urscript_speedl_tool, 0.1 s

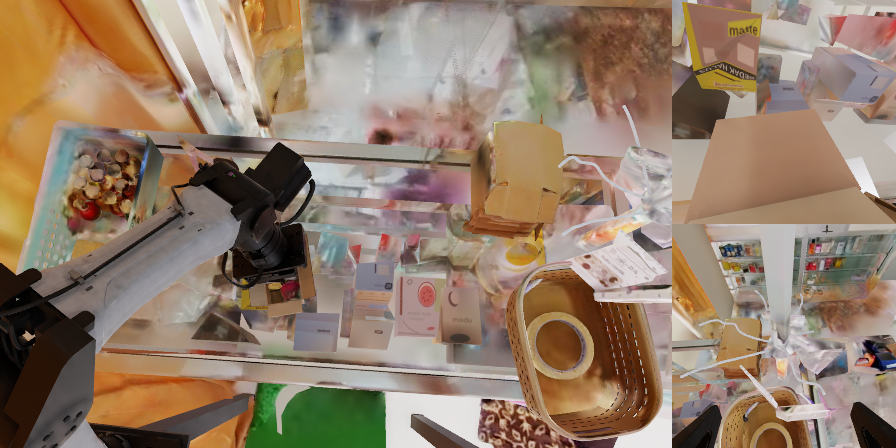R 372 423 65, 10 53 84, 99 -1 -11, 95. L -75 710 131, 21 96 -20, 97 -18 16, 16. Camera 739, 0 96 28, 100 0 0

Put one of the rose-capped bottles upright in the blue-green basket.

speedl(in_tool([0.000, 0.000, 0.000, 0.00, 0.00, 0.00]), a=5) # right
rq_move(0) # right
speedl(in_tool([-0.005, 0.000, -0.003, 0.00, 0.00, 0.00]), a=5) # left
rq_move(213) # left
